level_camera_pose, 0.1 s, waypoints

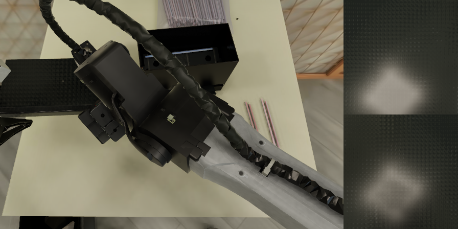R -95 424 193, -44 77 46, 72 -1 70, 91. L -283 422 180, 44 77 47, 69 4 -72, 91. Camera 641, 4 93 37, 100 -4 0
R476606298456577546572499570091 L429606295544577547569504428091

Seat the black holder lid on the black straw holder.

R483596300443572539560504580091 L448598297555573542567492427091
